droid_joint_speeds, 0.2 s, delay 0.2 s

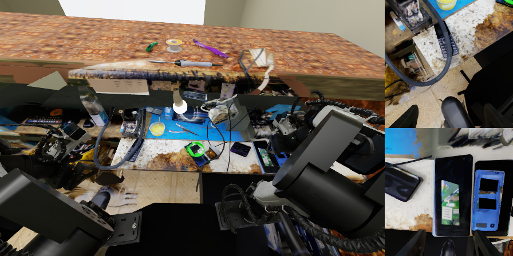R joints -49 72 49 -56 -13 -44, 180 -383 94, 29 -1 -96, -7 -100 -1, 57. L joints 54 58 47 -82 37 95, 153 269 144, 46 -39 -80, -64 -77 0, 75. Camera -83 1 553, 65 -12 -75, -12 -99 5

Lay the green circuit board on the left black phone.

[-0.11, -0.07, 0.02, 0.00, 0.02, -0.01, 0.37, 0.00, 0.00, 0.00, 0.00, 0.00, 0.00, 0.20]
